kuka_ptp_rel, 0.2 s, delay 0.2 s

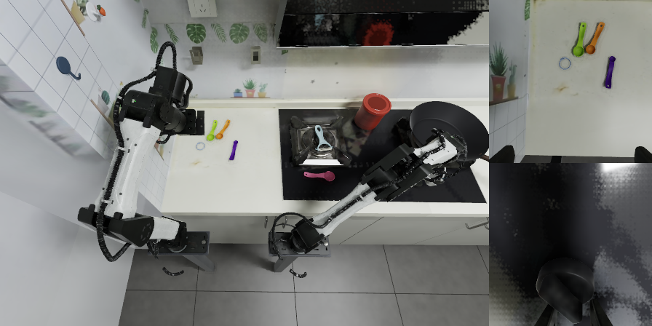R joints -60 137 117 -73 -5 43, 236 -594 27, 6 9 -99, -97 24 -3, 27. L joints -16 77 99 -84 -7 -15, 275 152 303, 48 -1 -88, 1 -100 2, 94. Camera -168 -45 887, 48 3 -88, 2 -100 -2

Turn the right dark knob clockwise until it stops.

R: PTP_REL {A1 -0.09, A2 0.05, A3 0.01, A4 -1.51, A5 0.02, A6 0.47}
R: GRIP(41.9)
